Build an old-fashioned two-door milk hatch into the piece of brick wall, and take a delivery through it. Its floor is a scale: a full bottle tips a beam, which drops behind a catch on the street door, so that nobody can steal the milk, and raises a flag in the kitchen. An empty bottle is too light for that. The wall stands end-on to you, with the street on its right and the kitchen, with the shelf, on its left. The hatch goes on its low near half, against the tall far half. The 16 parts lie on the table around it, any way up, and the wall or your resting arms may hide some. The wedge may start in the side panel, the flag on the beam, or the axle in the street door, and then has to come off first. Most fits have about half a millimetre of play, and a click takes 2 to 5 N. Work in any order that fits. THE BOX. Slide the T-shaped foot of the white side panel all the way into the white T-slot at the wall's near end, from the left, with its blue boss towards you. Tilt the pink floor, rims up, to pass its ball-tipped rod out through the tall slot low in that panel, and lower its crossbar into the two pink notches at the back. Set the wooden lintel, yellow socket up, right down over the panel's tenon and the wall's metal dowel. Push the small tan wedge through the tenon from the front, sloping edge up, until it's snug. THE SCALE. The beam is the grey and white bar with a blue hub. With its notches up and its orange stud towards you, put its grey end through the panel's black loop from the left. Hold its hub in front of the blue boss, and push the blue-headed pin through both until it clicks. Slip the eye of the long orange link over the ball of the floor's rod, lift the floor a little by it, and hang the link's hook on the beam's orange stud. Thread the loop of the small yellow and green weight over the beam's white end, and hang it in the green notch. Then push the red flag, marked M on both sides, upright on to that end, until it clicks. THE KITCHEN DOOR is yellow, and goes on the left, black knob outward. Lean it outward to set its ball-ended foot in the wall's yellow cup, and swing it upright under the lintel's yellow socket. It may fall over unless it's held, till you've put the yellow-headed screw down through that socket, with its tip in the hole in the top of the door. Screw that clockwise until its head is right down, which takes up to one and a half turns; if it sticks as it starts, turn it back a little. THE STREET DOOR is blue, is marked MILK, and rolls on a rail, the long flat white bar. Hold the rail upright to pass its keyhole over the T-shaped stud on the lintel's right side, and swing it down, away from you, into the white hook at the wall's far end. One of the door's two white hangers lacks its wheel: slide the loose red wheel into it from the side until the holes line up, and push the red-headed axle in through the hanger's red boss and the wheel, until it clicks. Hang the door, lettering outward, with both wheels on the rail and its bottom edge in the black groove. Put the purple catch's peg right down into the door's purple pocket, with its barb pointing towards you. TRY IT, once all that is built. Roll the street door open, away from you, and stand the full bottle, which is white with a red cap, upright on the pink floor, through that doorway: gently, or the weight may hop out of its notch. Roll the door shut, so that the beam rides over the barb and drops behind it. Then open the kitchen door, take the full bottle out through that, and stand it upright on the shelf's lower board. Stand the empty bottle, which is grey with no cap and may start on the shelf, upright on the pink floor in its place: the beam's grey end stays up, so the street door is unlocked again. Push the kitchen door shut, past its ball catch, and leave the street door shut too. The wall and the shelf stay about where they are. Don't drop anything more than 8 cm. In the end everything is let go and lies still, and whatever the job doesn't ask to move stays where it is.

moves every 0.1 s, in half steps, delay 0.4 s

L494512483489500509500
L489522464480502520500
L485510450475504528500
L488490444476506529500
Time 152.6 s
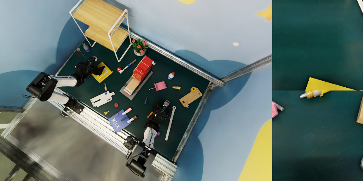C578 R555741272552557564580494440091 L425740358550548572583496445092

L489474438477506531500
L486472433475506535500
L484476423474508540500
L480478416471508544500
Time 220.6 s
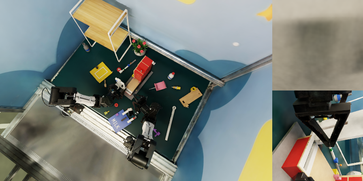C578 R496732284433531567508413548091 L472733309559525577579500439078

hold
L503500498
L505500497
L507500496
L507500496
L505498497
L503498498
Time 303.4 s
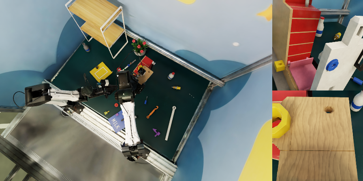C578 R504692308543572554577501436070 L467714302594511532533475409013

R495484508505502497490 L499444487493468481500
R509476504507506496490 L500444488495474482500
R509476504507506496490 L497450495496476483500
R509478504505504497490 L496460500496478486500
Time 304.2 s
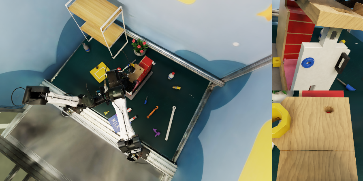C578 R492694312542571556580500440070 L468710292588509546546471416013

R502506499 L501472502496490490500
R500504500 L503470493497490488500
L503470493497492488500
L502472496495492489500
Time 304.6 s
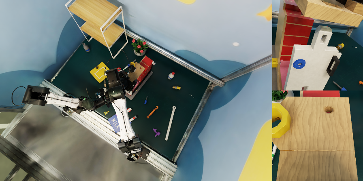C578 R492691312543569558579501439070 L469708289587508548548469418013

L499468503497492488500
L499468506497492488500
L499472506498492489500
L500472507498492489500
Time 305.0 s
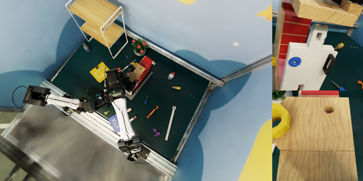C578 R493692312544570557579500439070 L469707287587508549549469419013

L500472507498492489500
L500474507498494489500
L499478506497494492500
L498482504497496492500
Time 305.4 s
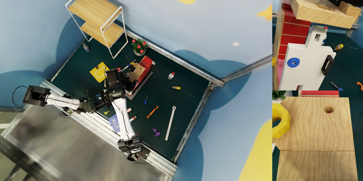C578 R493692312544570557579500439070 L470707287586508550549468419013

L498484501498498494500
L498488501
L498492501
L500492500
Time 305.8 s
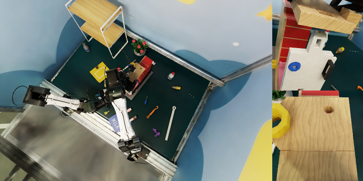C578 R493692312544570557579500439070 L470705287585507551551467420013

L500494500
L500496500
L500496500
hold
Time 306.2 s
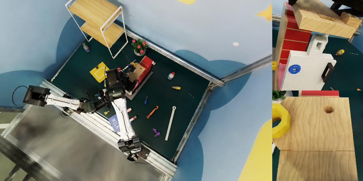C578 R493692312544570557579500439070 L470704288585505553551466421013

hold
hold
hold
hold
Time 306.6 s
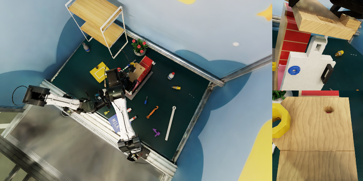C578 R493692312544570557579500439070 L470704288585505553551465421013

R503506501
R506510501
R508516502
R511520502
R507520500
R503512498
R499506498
R499506498
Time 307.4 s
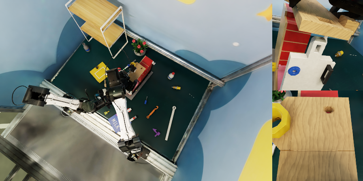C578 R493692313544569557579501439070 L469704288585505553551465421013

R498506497
R498506497
R500504496
R498498497
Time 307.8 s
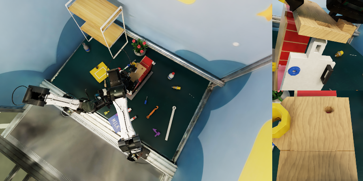C578 R494694313545569557578501438070 L469704288585505553551465421013

R498492497
R499488498
R499488498
R499492498
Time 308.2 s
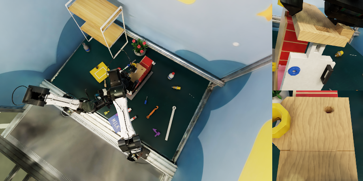C578 R494696313545570556579499438070 L469704288585505553551465421013

R500496500
hold
hold
hold
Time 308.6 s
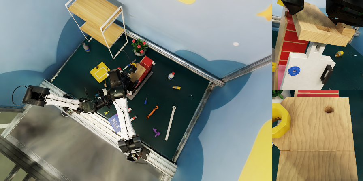C578 R494695313544570557579500439070 L469704288585505553551465421013

R497500499498500501490
R494500499
R494500499
R496500500
R496500500
R496500500
R496500500
R498504501
R498506501
R498508501
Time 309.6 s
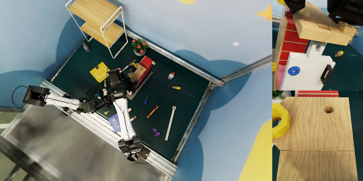C578 R494694313543570557579500439070 L469704288585505553551465421013

R498508501
R499508503
R499508503
R499508503
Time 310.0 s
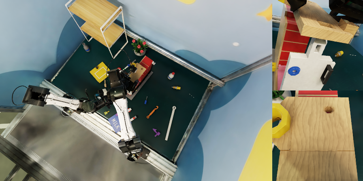C578 R494694312543570557579501439070 L469704288585505553551465421013

R499506503
hold
hold
hold
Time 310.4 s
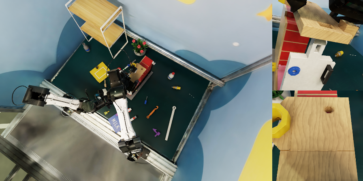C578 R494694312543570557579501439070 L469704288585505553551465421013

hold
R499502503
R499504503503498501490
R499508503
R499514503
R499518498499498498490
R500518496
R500512496
